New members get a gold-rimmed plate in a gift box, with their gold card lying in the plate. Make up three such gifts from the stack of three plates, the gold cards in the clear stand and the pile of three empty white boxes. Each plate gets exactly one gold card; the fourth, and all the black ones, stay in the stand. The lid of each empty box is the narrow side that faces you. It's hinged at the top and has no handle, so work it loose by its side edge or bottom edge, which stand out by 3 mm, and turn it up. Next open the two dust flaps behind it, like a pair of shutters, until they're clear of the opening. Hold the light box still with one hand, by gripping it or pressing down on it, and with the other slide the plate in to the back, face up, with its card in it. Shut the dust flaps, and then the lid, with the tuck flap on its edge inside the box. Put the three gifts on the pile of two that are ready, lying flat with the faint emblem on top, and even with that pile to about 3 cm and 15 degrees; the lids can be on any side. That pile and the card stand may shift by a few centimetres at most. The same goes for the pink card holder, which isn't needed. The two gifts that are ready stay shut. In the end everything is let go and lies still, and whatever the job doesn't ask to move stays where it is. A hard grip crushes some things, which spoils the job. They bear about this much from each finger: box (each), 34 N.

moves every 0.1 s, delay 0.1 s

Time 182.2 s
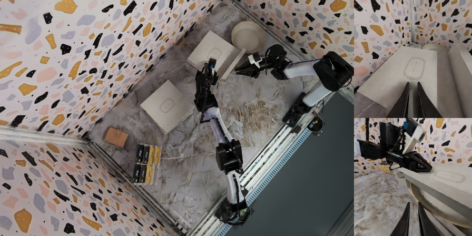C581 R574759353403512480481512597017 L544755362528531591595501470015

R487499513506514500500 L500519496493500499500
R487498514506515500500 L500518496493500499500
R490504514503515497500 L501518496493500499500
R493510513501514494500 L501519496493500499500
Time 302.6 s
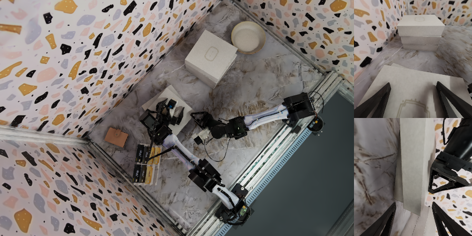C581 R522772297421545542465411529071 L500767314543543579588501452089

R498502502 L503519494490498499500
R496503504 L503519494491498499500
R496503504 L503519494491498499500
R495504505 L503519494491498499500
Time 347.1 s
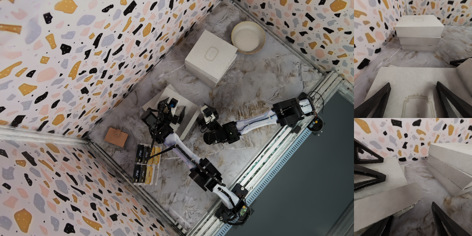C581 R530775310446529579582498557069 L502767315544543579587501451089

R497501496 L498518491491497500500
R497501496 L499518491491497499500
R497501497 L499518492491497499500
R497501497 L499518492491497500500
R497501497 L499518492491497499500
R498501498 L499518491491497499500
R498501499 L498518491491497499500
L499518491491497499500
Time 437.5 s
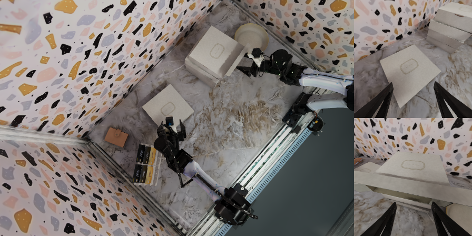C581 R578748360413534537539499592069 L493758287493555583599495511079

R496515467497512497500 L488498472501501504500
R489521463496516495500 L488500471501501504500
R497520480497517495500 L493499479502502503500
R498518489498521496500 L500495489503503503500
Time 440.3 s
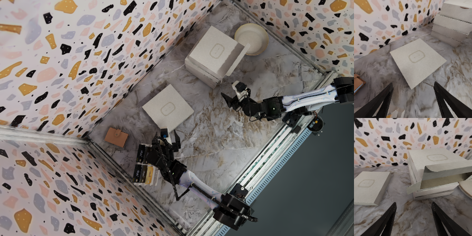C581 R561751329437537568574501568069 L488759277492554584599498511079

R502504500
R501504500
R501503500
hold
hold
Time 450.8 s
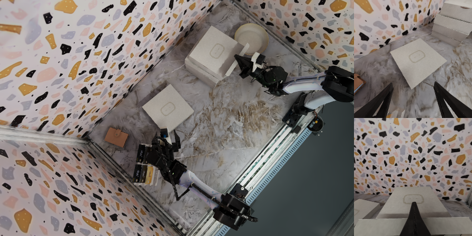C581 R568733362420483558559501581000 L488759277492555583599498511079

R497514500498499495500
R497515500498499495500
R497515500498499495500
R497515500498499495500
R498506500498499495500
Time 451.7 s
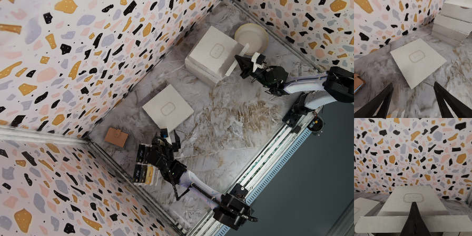C581 R568734362419489558558500581000 L488759277492555583599498511079

R498478500
R498481500501500503500
R499480499502500504500
R499477499502500505500
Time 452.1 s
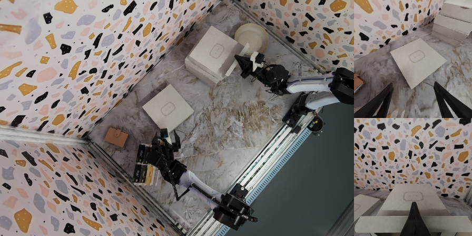C581 R568734362419492558558499581000 L488759277492555583599498511079

R499477499502500505500
R499478499502500506500
R500483500502500505500
R501491500501500503500
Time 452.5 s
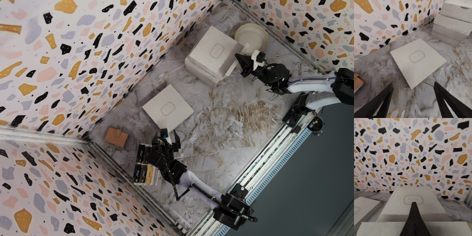C581 R568730362419489558558500581000 L488759277492555583599498511079

R501494500
R501494499
R501496500
R500497500
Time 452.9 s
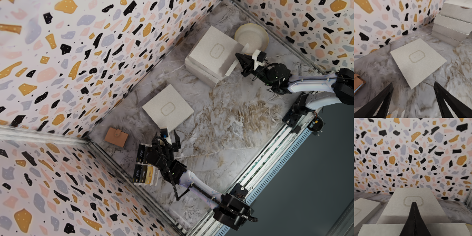C581 R568729362419489558558500581000 L488759277492555583599498511079

R500497500
hold
hold
R499500501496500494500
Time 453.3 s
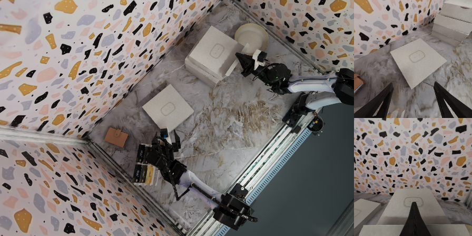C581 R568728362419488558558500581000 L488759277492555583599498511079

R498501501491500487500
R498503501487500481500
R498513501483500476500
R498530502480500470500
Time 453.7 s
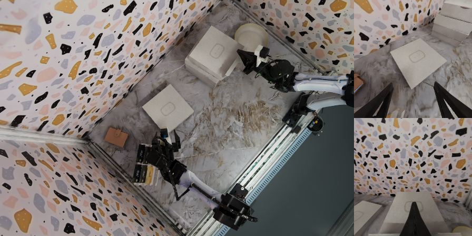C581 R567718362419494558558502581000 L488759277492555583599498511079

R499542501479500466500
R501544499478500465500
R504541499478500466500
R505539499478500467500
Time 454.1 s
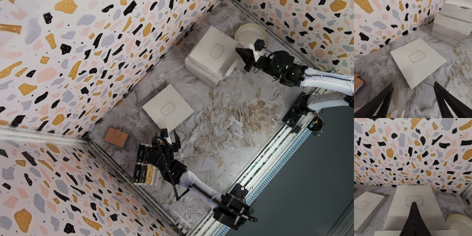C581 R565718363420521556558501582000 L488759277492555583599498511079

R506543499478500466500
R508547499478500464500
R510545498478501465500
R512542497478501465500
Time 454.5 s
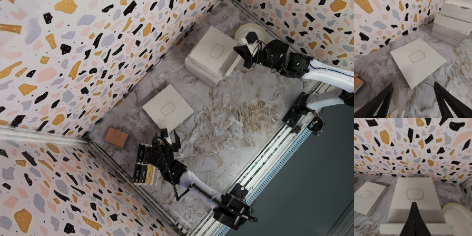C581 R563720364428547550558501582000 L488759277492555583599498511079

R514541496478501466500
R515541496478501466500
R517541495478501465500
R516548495479501467500
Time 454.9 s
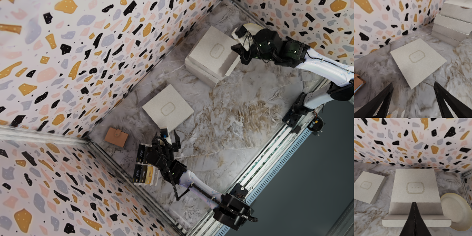C581 R561721365441569541558501582000 L488759277492555583599498511079

R516554495480501469500
R520561494484501475500
R521561493488501481500
R520546493492501486500
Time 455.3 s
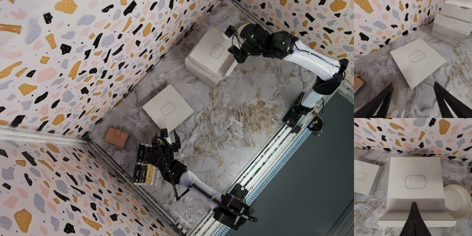C581 R561732365455584531558501582000 L488759277492555583599498511079

R515531494494501490500
R515517495496501492500
R519518493495501490500
R524521490494501488500
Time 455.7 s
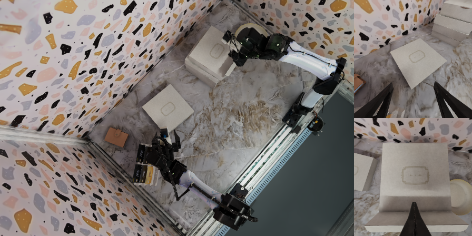C581 R563737364459586529558500582000 L488759277492555583599498511079

R529524488493501486500
R532526487492501484500
R534525486492501484500
R534523486492501484500
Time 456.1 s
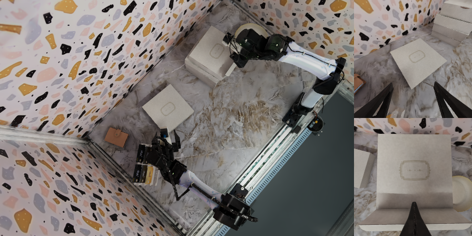C581 R565740363463589527558499582000 L488759277492555583599498511079

R536524484491501483500
R538524484491501482500
R538524484491501482500
R534521486492501484500
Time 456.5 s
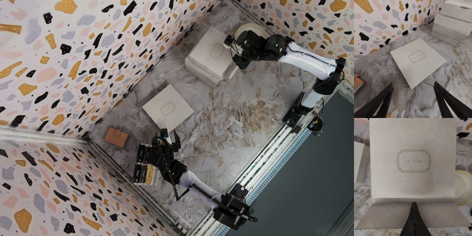C581 R570743361470593524558498582000 L488759277492555583599498511079

R529518488493501487500
R526519490494501489500
R525523490494501489500
R524525491494501489500
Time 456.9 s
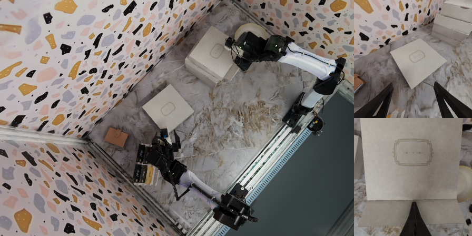C581 R572745359474594522558497582000 L488759277492555583599498511079

R521524492495501490500
R519521493496501491500
R517520494496501492500
R515523495496501492500
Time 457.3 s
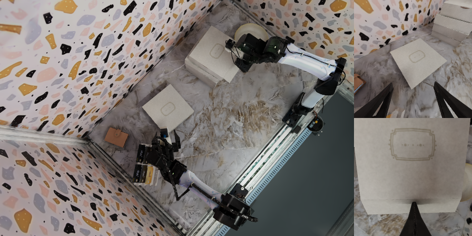C581 R573747359474594521558497582000 L488759277492555583599498511079

R514525496496501493500
R513526496496501493500
R512524497496501493500
R511519497497501493500
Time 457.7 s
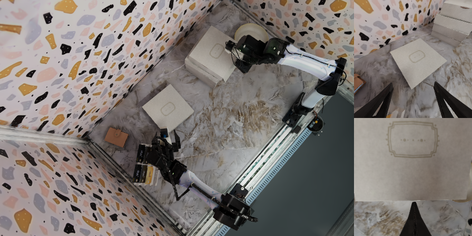C581 R574750359475595521558497582000 L488759277492555583599498511079

R511516498497501494500
R511516498497501494500
R511516498497501494500
R512516498497501494500
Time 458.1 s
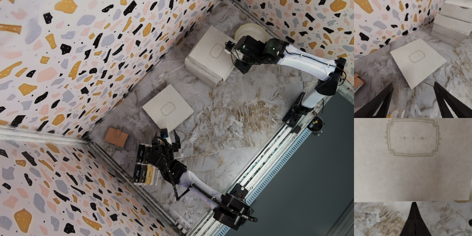C581 R573751359475595521558497582000 L488759277492555583599498511079

R511513498497501494500
R509509497498500495500
R506506497498500496500
R506506497498500496500
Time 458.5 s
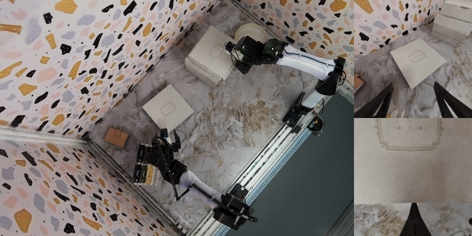C581 R575752359477595520558497581000 L488759277492555583599498511079

R505505497498500496500
R504504498499500497500
R502503499
hold
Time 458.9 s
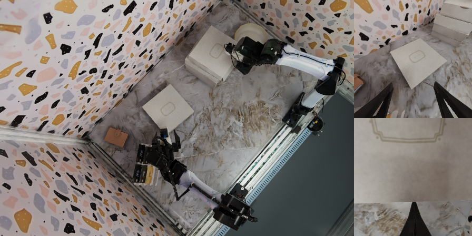C581 R576754358480596519558496581000 L488759277492555583599498511080

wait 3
R496500501501500502500
R493501503501500503500
R492501503501500504500
R490501504502500505500
R489501505503500505500
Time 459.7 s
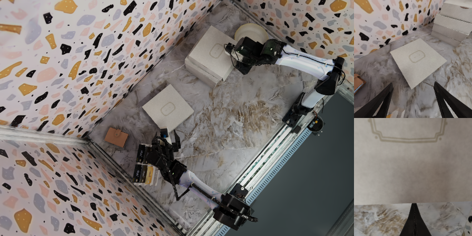C581 R576754358479596519558497581000 L488759277491555583599498511080

R490500504502500505500
R489498505503500506500
R487497506503500506500
R488497505503500506500
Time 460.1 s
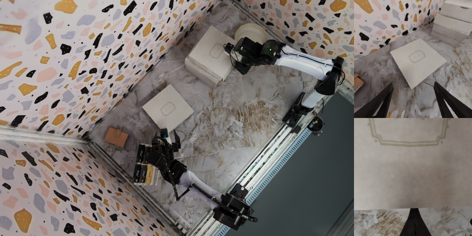C581 R574755359477595520558497581000 L488759277491555583599498511080

R489496505503500505500
R491496504502500505500
R492497503502500504500
R492497503502500504500
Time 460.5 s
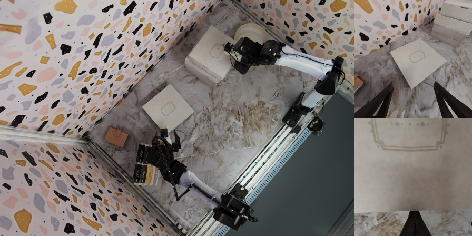C581 R574755359476595520558497581000 L488759277491555583599498511080

R492497503502500504500
R493497502501499503500
R495497501501499503500
R496497501
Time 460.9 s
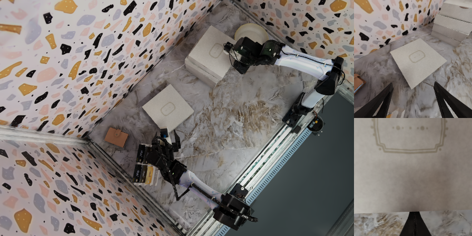C581 R573755360475594521558498581000 L488759277491555583599498511080

R497498501
R499498501
hold
hold
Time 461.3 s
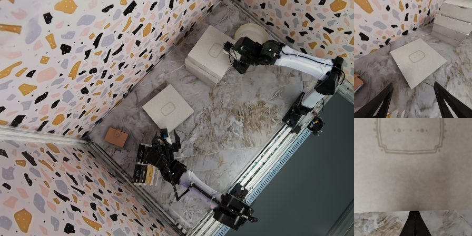C581 R572755360473594522559498581000 L488759277491555583599498511080

hold
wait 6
R513496496499499497500
R525494492497498495500
R529493495500496501500
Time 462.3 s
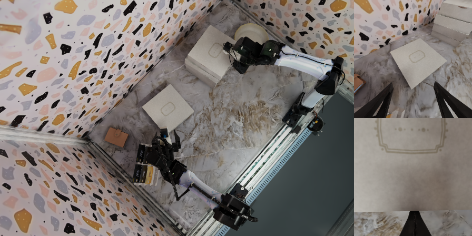C581 R573754360473594521557498582000 L488759277491555583599498511080

R529493500504494508500
R522493505507492515500
R510491511509490521500
R502489513511489524500
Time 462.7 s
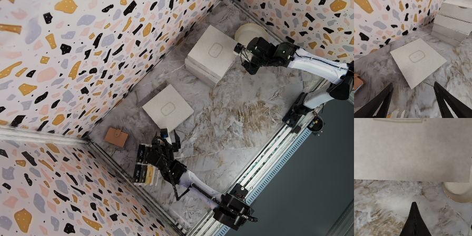C581 R584754360464590523553500585000 L488759277491555583599498511080

R498488514511488525500
R497486513512488525500
R496484514512487526500
R495484512512488525500
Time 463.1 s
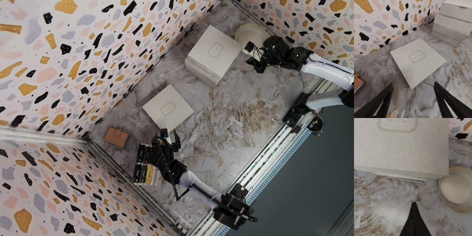C581 R589754364444578527546502589000 L488759277491555583599498511080

R494483510511488523500
R492483507510489521500
R491483505508491515500
R492485504507492514500
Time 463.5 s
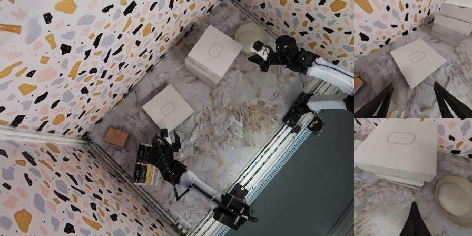C581 R590753367429565528539502592000 L488759277491555583599498511080

R494486504507492514500
R499489504506493515500
R499488504506493514500
R496487502505494511500
